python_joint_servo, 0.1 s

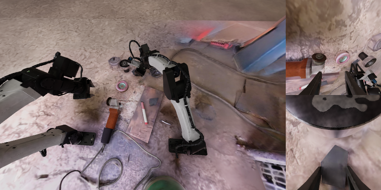R joints 27 148 125 -43 -23 -43, 490 12 14, 14 51 -85, 96 -27 0, 48. L joints -18 68 56 -58 0 -113, 244 228 155, 32 -12 -94, 94 10 31, 44. Camera 22 -81 626, 41 5 -91, 7 -100 -3
right.servo_j([0.471, 2.589, 2.175, -0.756, -0.405, -0.744])
right.gripper.move(0.048)
left.servo_j([-0.318, 1.188, 0.978, -1.010, 0.008, -1.975])
left.gripper.move(0.044)

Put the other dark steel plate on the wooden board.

right.servo_j([0.476, 2.588, 2.134, -0.777, -0.391, -0.724])
right.gripper.move(0.005)
left.gripper.move(0.045)
